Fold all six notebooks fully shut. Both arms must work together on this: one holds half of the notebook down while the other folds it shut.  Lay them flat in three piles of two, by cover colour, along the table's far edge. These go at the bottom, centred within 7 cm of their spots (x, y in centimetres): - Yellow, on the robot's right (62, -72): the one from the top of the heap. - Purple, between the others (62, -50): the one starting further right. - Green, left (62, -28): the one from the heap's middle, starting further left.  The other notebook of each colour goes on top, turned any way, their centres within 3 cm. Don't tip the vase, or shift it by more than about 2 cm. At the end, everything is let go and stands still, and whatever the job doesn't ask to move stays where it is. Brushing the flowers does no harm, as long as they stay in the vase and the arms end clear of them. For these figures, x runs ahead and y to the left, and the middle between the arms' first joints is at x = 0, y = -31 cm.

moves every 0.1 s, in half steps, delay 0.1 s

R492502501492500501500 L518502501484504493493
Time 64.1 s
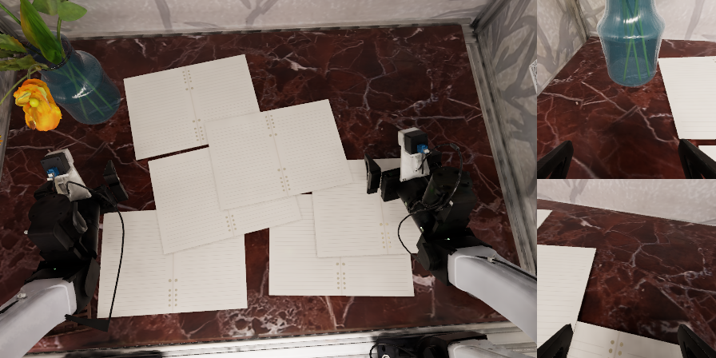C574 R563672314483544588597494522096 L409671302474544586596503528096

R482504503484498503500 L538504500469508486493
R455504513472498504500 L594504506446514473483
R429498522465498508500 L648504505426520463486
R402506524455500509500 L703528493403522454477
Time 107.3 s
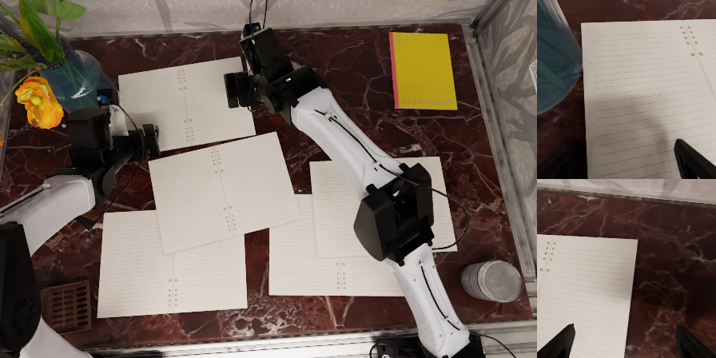C574 R490677354470578555594515529091 L426689331505572569599488505089

R515530483489502491500
R513526487491502491500
R509520491494502494500 L500504498
R504512496 L500504498
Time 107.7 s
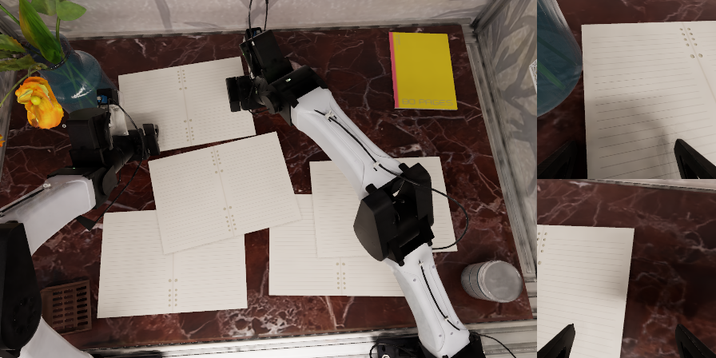C574 R492680351474582551595513528091 L426689331505572569599488505089

R500504500 L500504498
L500504498
L500504498
R498498502 L500504498
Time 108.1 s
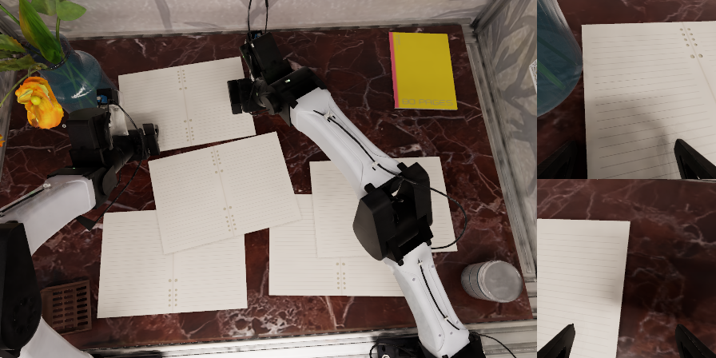C574 R492681351475583551595512527091 L426689331505572570599488505089

R498494502
R498494502 L500504498
R498494502 L500502498
R498494502 L500504498
R498494502 L500504498
R498494504 L500502498
R498494504 L516500505500498502500
R498494502 L529496512502498502500
R498494502 L539498510
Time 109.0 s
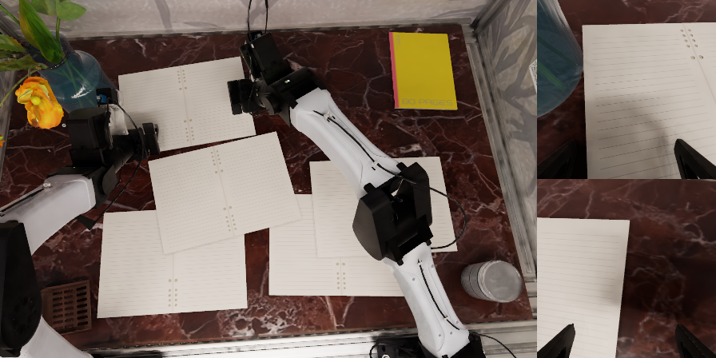C574 R492681351475583551595512527091 L425689332504572570599488507089

R498494504 L546500505500500502500
R500494504 L548500501
R498494502 L550502499496500500500
R498496502 L552504499
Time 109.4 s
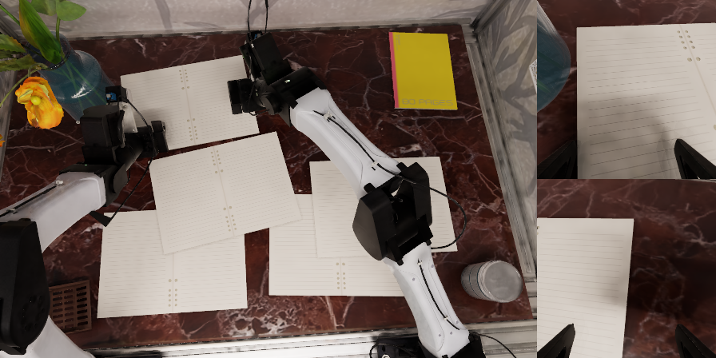C574 R492681351475582551595512527091 L430689333502572570599489508089

L554504497
L552504497
L552504497
L554504497496504500500
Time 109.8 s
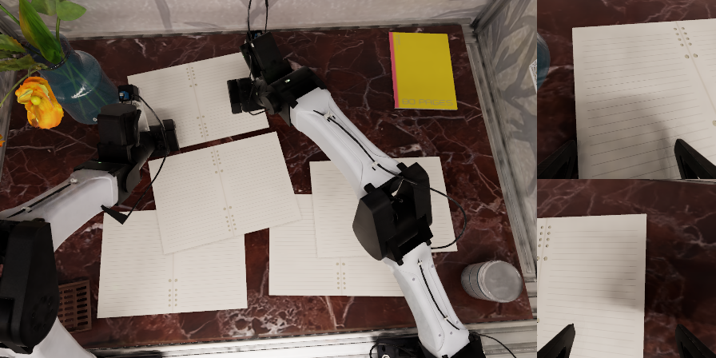C574 R492681351475582551595513527091 L436689333502572569599489509089

L556504498496506500500
L546502495496508500500
L534498494498510498500
L513482487496510496500
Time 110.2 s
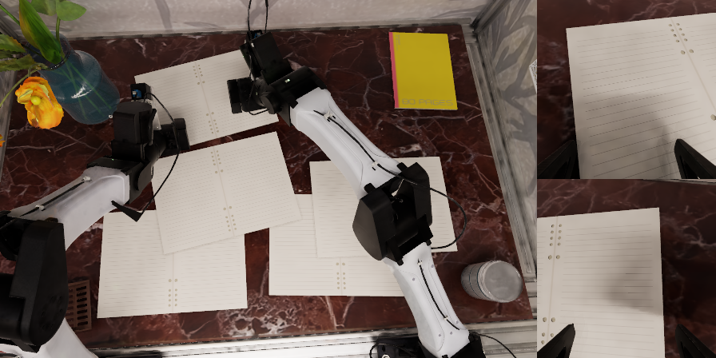C574 R492680351475582551595513527091 L441689334502573569599490508089

L499464480492512494500
L502468466479512489500
L505472454465510486500
L507478450453508485500
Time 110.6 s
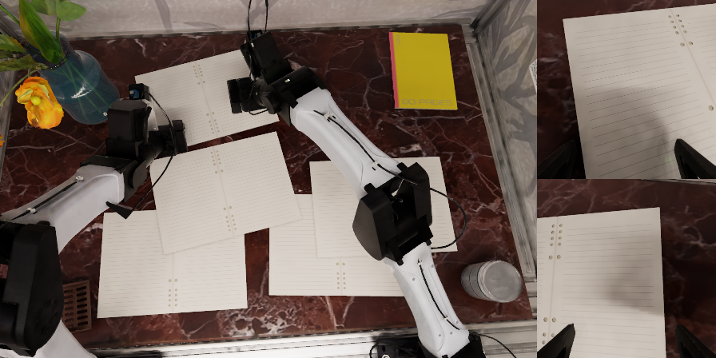C574 R492680351475582551595513527091 L440689331507579561599486506089

L510484442443508482500
L508474444439506480492
L503472446437506480492
L499474450435506480491
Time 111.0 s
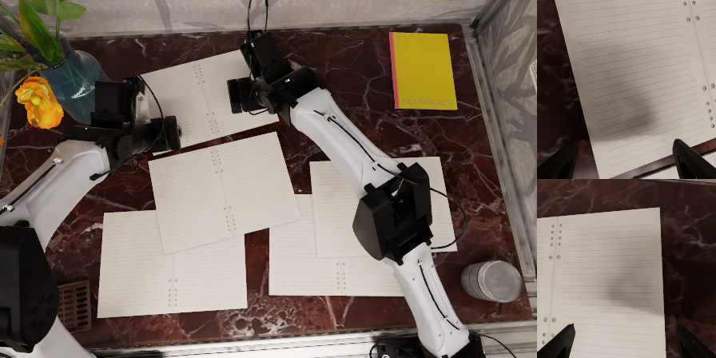C574 R492680351475582551595513527091 L440685327515591538597479510082

L499474448433508482495
L499476456437508482493
L499476458441508484495
L500482470453508487494
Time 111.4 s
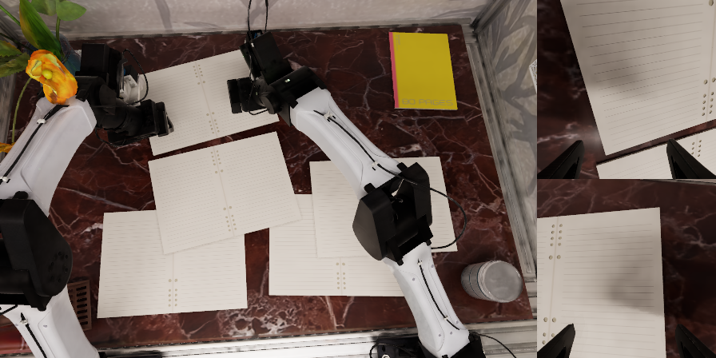C574 R492680351475582551595513527091 L438682326524596512595475518073

L499484482463508490500
L498494502482506495500
L495500522498502500500
L497496514
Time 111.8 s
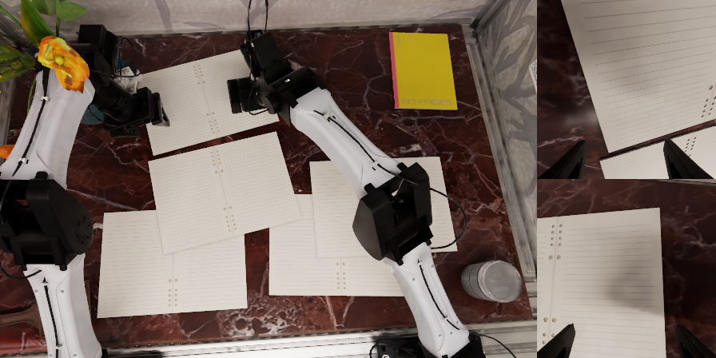C574 R492680351475582551595513527091 L436684329527596500594474522070

L499488512504504500500
L502482506504504500500
L502482504504504500500
L502484502504504500500
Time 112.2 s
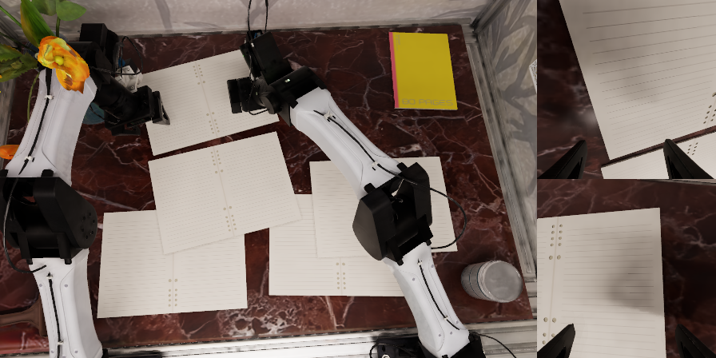C574 R492680351475582551595513527091 L436684330527596500594474522070

L500484502504504500500
L502484504504504500500
L502486504506504500500
L502488504
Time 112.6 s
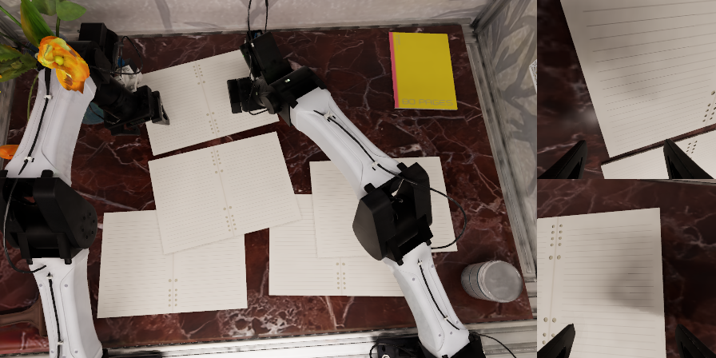C574 R492680351475582551595513527091 L436683330527596501594474521070

L502494500
L502492502
L502490502
L500486504
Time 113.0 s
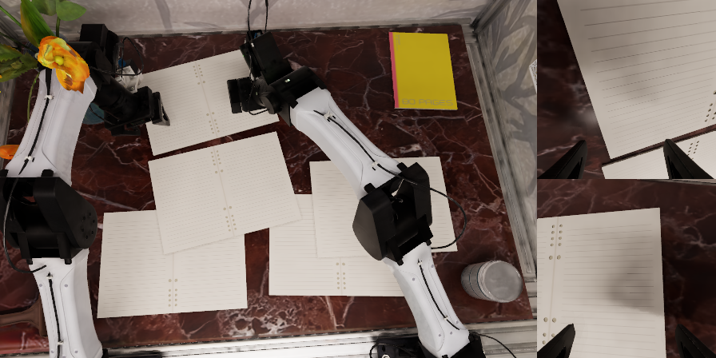C574 R492680351475582551595513527091 L436684330527596500594474520070

L500486504
L500486502
L502488502
L500494500
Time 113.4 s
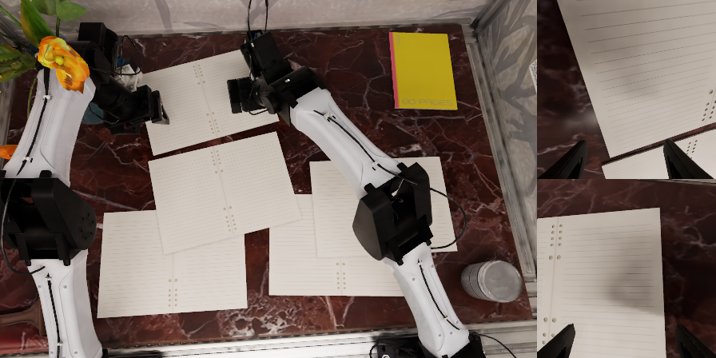C574 R492680351475582551595513527091 L436683330527596502594474519070

hold
L500504498
L500504500
hold
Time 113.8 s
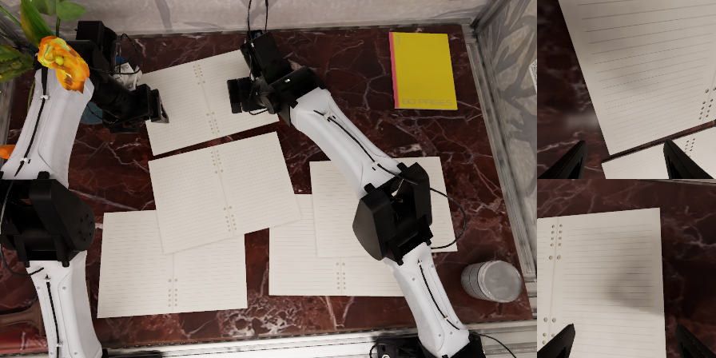C574 R492680351475582551595513527091 L436682330527596502594474519070

hold
R504508496 L502506494
R509514491 L505510488
R513530485 L507520484498500502500
R515528481 L507520486
R506494492506500504500 L504514498
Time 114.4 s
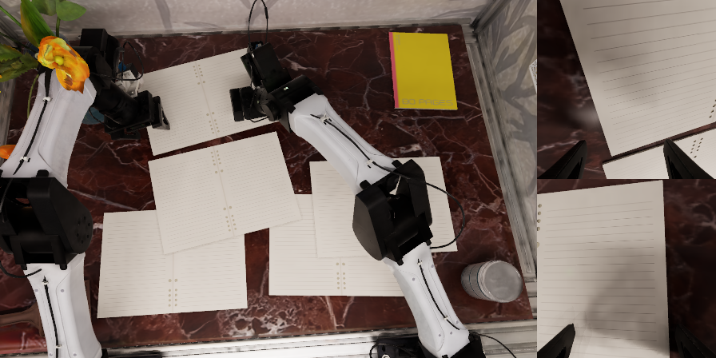C574 R493688350476583550596511527091 L436686327527596499594474520070

R506494496 L504510506
R506500494 L503506512506498500500
R508504493 L503508510
R509506489 L504510504
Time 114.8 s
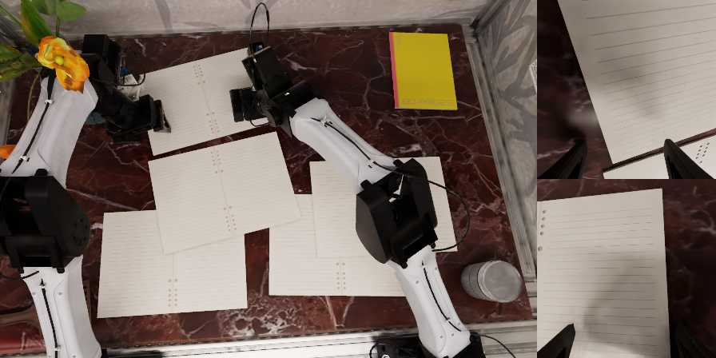C574 R493688351474580554595512527091 L436688327527596501594474520070

R511510485 L504512500
R513512485494500498500 L504512500
R513514483492500498500 L504510500
R513514481490500497500 L504508500
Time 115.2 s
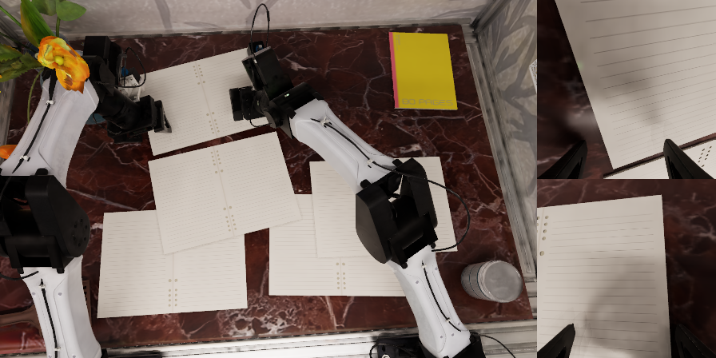C574 R492688352474579555595512528091 L436688327527596501594474520070

R513514481490500497500 L504508498
R513514481490500497500 L504508498
R513514481490500497500 L504508498
R513514481490500497500 L502508498
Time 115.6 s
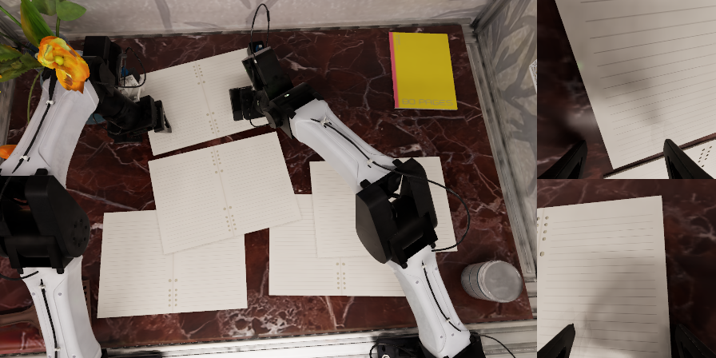C574 R492688352474579555595512528091 L436688327527596501594474520070

R513514481490500497500 L502508498
R513514481490500497500 L502508498
R511514483490500495500 L502508498
R511514485492500496500 L502508498
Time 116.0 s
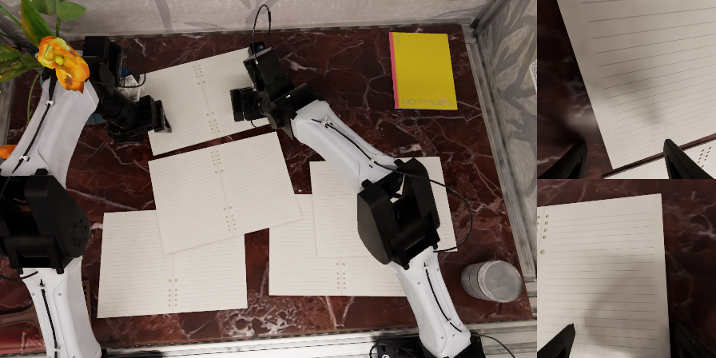C574 R493687351473580554595513528091 L436688328526596502594474520070

R509514487492500496500 L502508498
R509512489494500496500 L502508498
R506512492494500498500 L502508498
R504512492 L502508498
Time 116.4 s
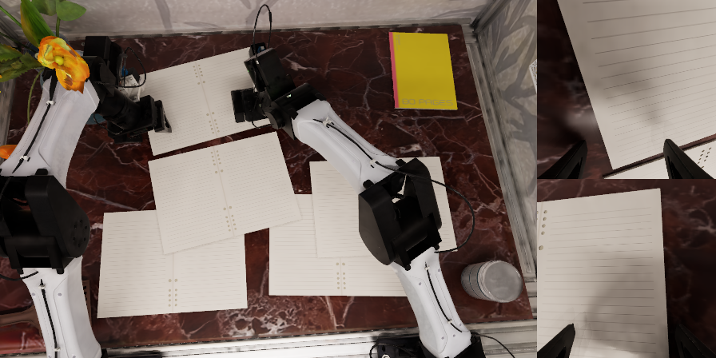C574 R493688350474580553595513527091 L436688328526597502594474521070

R504512494 L502506498
R502510496 L502506498
R502510496 L502506498
R502510496 L502506498
R502510496 L502506498
R502510496 L502506498
R502510496 L502506498
R502510496 L502506498
R502510496 L502506498
R502510496 L502506498
R502508496 L502506498
R502508496 L502506498
R502506496496500500481 L502508498498500500487
R502504496496500504481 L502508498498500500487
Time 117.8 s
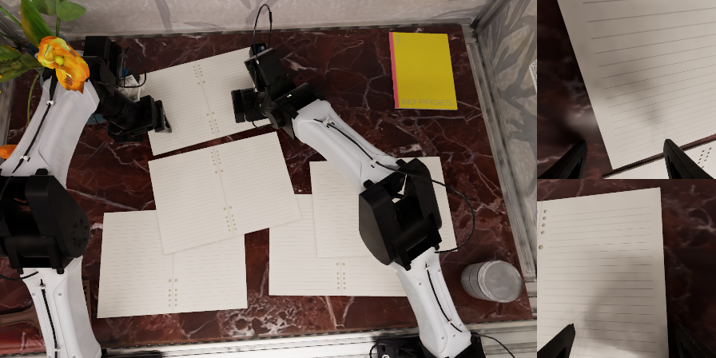C574 R494688350474581553595513527083 L436689328526597502594474520064

R498504494496500506470 L502508500498500500482
R489504491498498508480 L500508500498500500488
R484506493497498510469 L498508500498500500488
R482506495497496512479 L496506502500498500494
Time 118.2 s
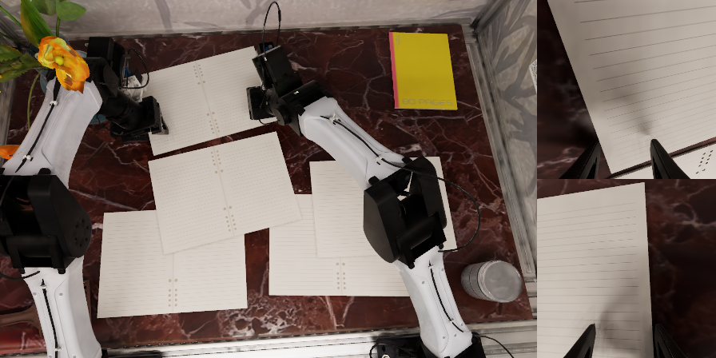C574 R498688351475582552596514524044 L437689328525597502595475520043

R476506493497496512482 L498506502
R467506488499494512493 L500504500
R465504488501492510500 L514512495492500498500
R461504486501490510500 L529518492488502497500
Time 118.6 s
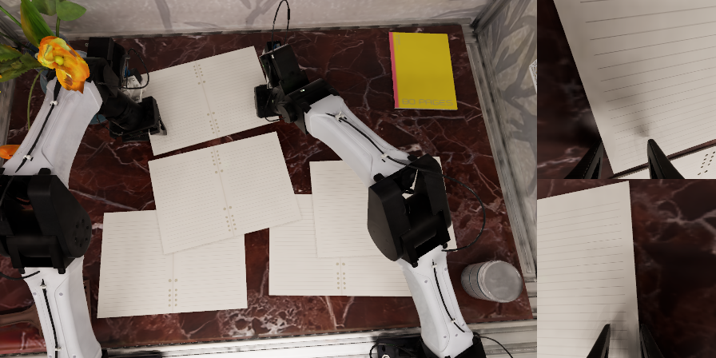C574 R500689352475582552596516522028 L437690328525597502595476520041

R461504486501490508500 L533512492488502497500
R461506486499490508500 L537510492490502497500
R461506486500490506505 L539502492490504495500
R461506486500490506505 L540496495493504492500
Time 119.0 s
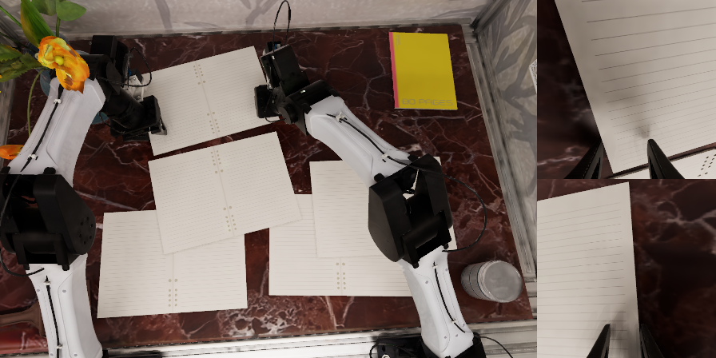C574 R500689352474582552596516522029 L437690328522598499595479521041

R461506486500490506500 L540484507501504490500
R463508488500490506500 L539474522511506491500
R463508488500490506500 L540458535525508492500
R463508488502490506500 L541442547541510493500
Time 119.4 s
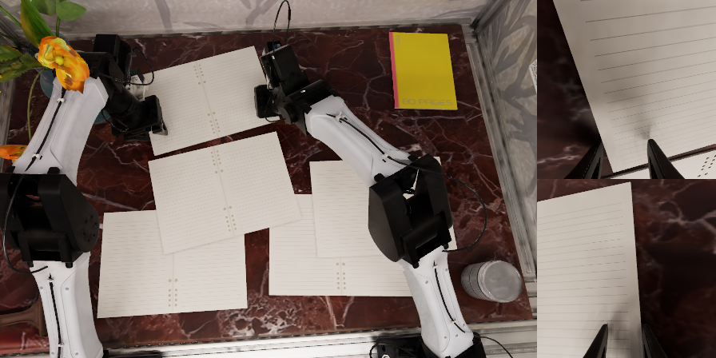C574 R500688351474582552596517522032 L437690328521598498596480521041

R463508488500490506500 L541442545543510493500
R463508488500490506500 L543440545543512491500
R463508488500490506500 L543434551545512491500
R463508486500490506500 L543428555551514491500
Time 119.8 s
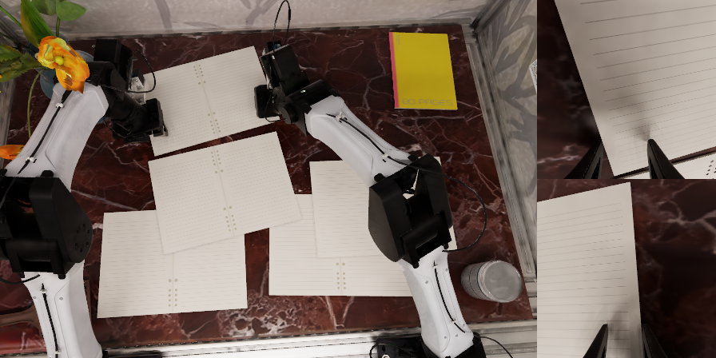C574 R500688352474582552596517522032 L437690327519598505596481519041

R463508488500490506500 L545424553555516491500
R463508488502490506500 L545420553557516492500
R463508488502490506500 L547416551557518492500
R461508486500490506500 L547412551559518490500
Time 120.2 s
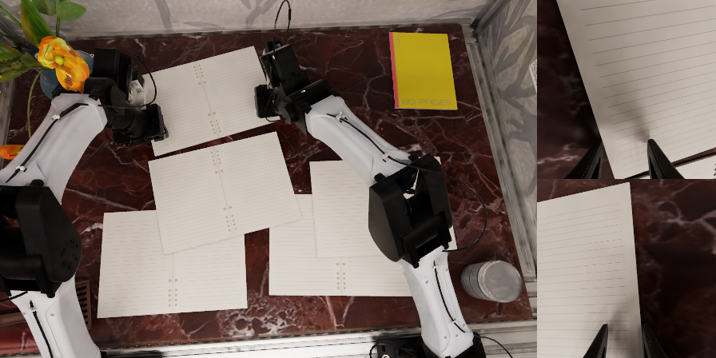C574 R500688352474582552596517522032 L437690327517597517597480515041

R461508486502490506500 L547410551559520490500
R461508486502490506500 L547404551559520490500
R461508486502490506500 L549402553561522488500
R461508486500490506500 L553398553563524486500
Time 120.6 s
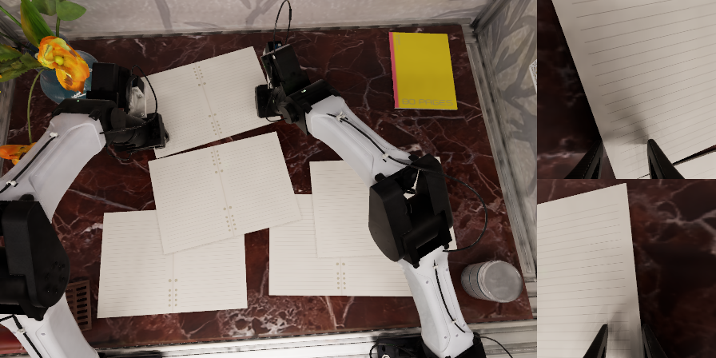C574 R500688352474582552596517522032 L438689325517595527597480510041

R461508486500490506500 L551396553563520486500
R461508486500490506500 L551394555561518484500
R459508485502490506500 L543394557557504486500
R459508485500490506500 L536394558555492487500
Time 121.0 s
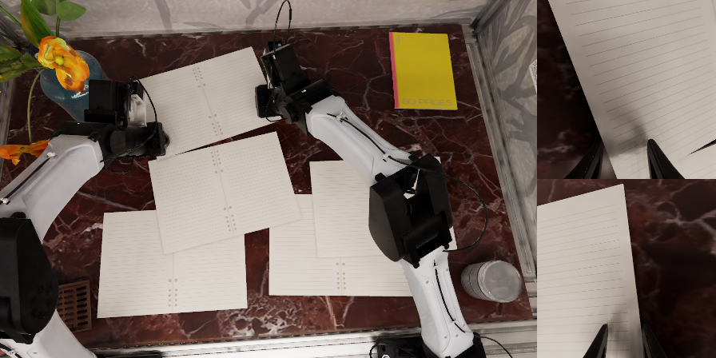C574 R500688352474582552596517522032 L439689324518591538598479505041

R461508486500490506500 L536396558555484487500
R461508486502490506500 L534396558553482487500
R459508485500490506500 L535400554551482485500
R459508485500490506500 L537402550547482485500
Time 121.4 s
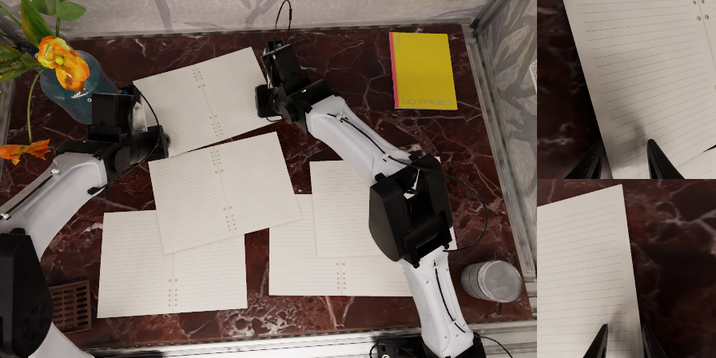C574 R500688352474582552596517522032 L439688324512587549597479514041

R459508485500490506500 L535404546541480481500
R459508485502490506500 L535406544534478476500
R459506485502490504507 L533402546534480474500
R459506485502490504507 L531402548532482474500
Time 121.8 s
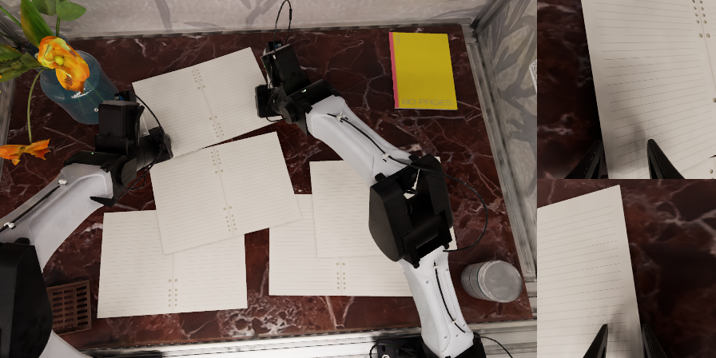C574 R500688352474582552596517522035 L440687323508584553593475526041

R459506485502490504510 L525408546531488480500
R463506486502490502506 L517416547529492484500
R465506486500492502500 L519418545529498488500
R469508488500492502500 L519418545529500490500
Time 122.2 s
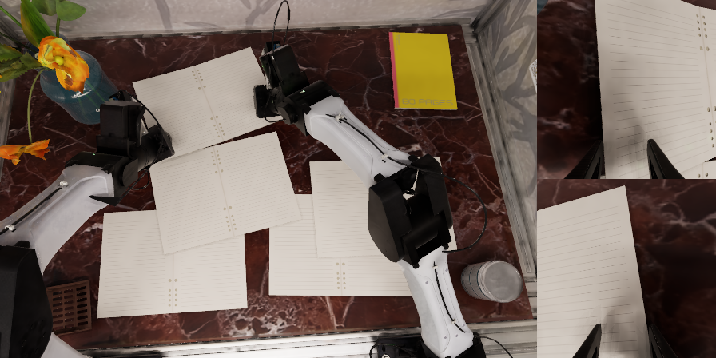C574 R499688351474581552596517522044 L440686323508584554590471532041

R469508488500492502500 L519418545529502490500
R467506488500492502500 L519418545529502490500
R469506488500492502500 L519420545529504492500
R471506488500492502500 L519418545529504492500
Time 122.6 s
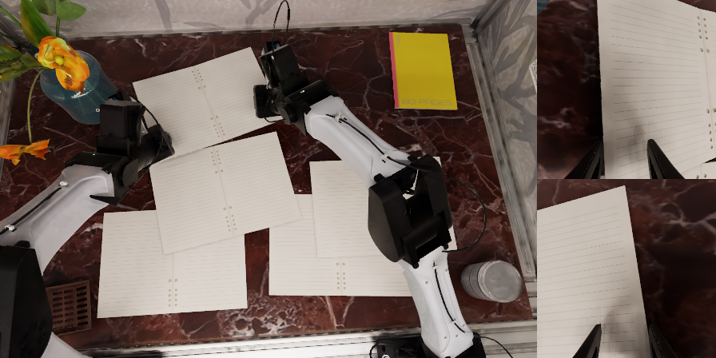C574 R499688351474581552596516522044 L440686323508584554590470533041

R471506488500492502500 L519422543529504492500
R471506488500492504500 L517434541525504492500
R471506490500492504500 L518454533518504493500
R471506490500492504500 L513482517508504497500
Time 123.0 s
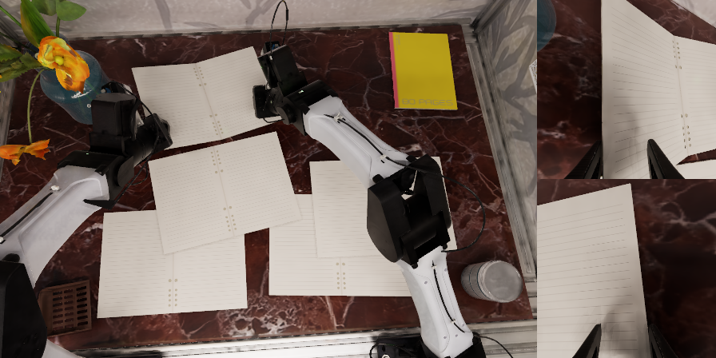C574 R498688351474582551596516523044 L444675330513574566589462526040

R480506495502494504500 L493514492
R496506504 L471530482488492507500
R511506513 L469530480488492507500
R515506515 L471530480488492507500
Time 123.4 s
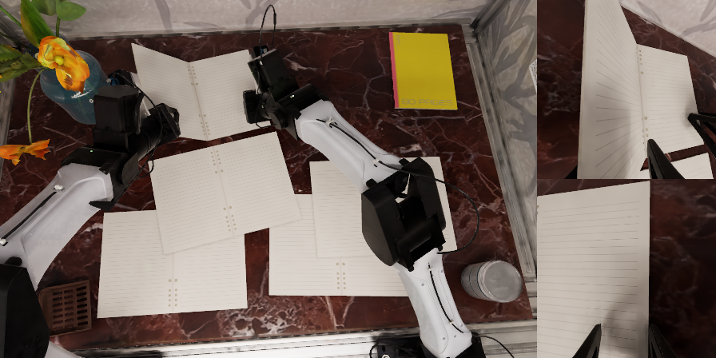C574 R493688348470581550594518527044 L447673331517572568589459522040

R515506515 L475528482488494507500
R515506513 L481524485490494505500
R515506513 L489518489494496504500
R517506513 L494512494
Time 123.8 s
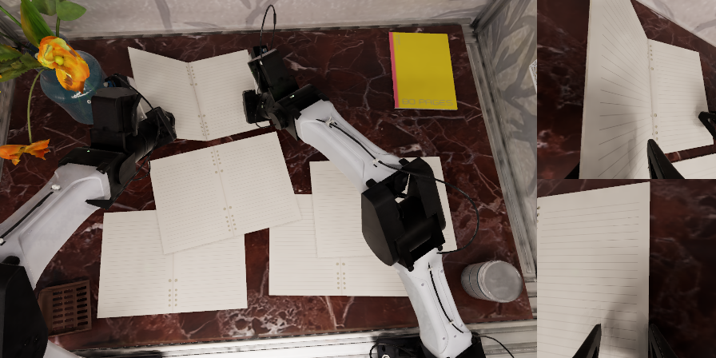C574 R493688348469581550594519528044 L444676329513575565589462526040

R517506509 L498506498
R514506505
R514508505
R514506503
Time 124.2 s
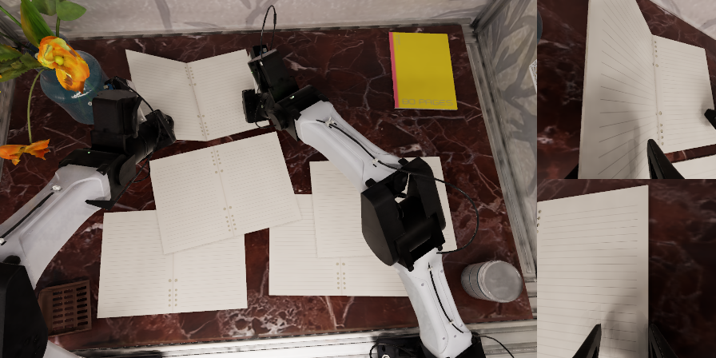C574 R492688349468580551594519528044 L444676329512576564589463527040

R514508503
R514506503
R514508503
R514506503
R514508503
R514506503
R514506503
R514506503498504496505 L492474503508490472500
R514506503498504494505 L482446503513478445500
R514506503498504494500 L494440502514478437500
R516506503498504494500 L516434503516486437500
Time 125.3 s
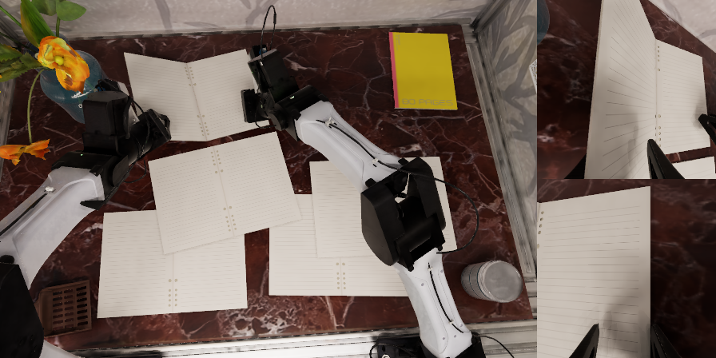C574 R492688349467580551594520529048 L440676328517573566578449536040

R516506503498504494500 L548442507512512439500
R518508503498504494500 L560460502506532438500
R516506503499504492511 L545486489498548444483
R516504503499504490511 L527506484495556452483
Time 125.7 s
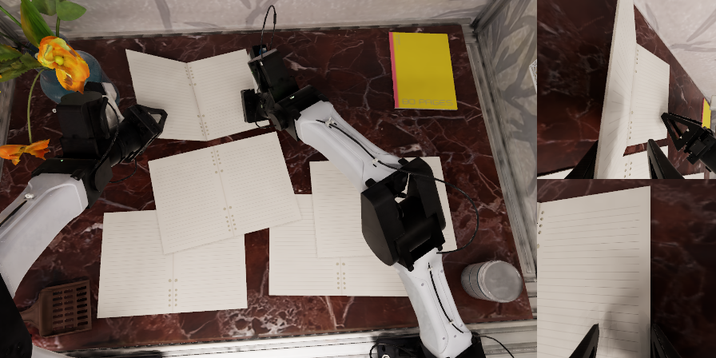C574 R491688349466579551593521529053 L445670329541563566563428530033

R518506503499506488516 L513520485490550469477
R522506503499506488511 L507524480489542485486
R524482502501506486520 L505506490492528498482
R528460504501506484515 L500492500498518502489
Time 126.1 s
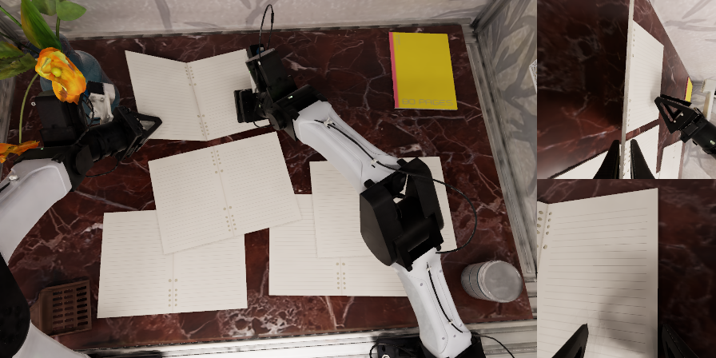C574 R490687349466579550593521530074 L443674328558561554559423524003

R528462504499508484508 L500492500498512502500
R528464508501508486500 L496506494496506502500
R519462511507506490500 L500506494498506502500
R517462513508506493500 L500504496
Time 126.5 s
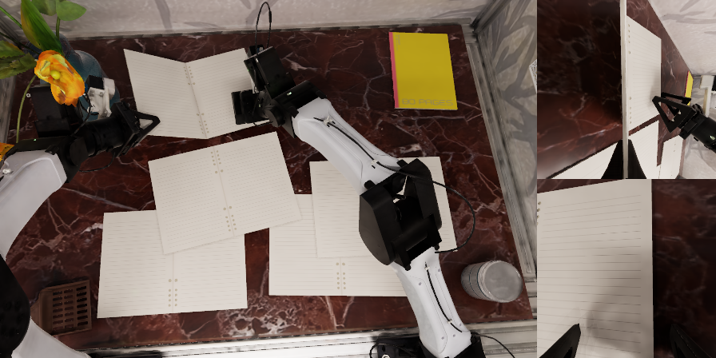C574 R492687347470583547594518529082 L443673329558561553560423523002

R515462515508506495500 L502504496
R515462515508506495500 L502504496
R511462515508504497500 L502504498
R505462516510504499500 L502504498
